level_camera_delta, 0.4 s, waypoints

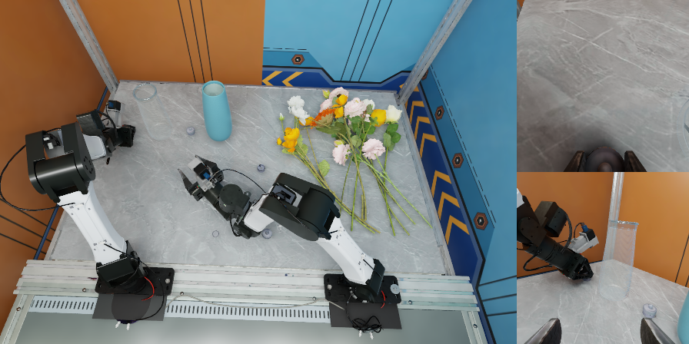R -180 712 440, -69 -15 71, 72 -12 68, 59. L -435 811 649, 11 58 81, 99 -1 -13, 29. Camera 837, 2 86 51, 100 -2 0

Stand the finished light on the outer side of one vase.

R500500500500500500501 L498503504500499501487
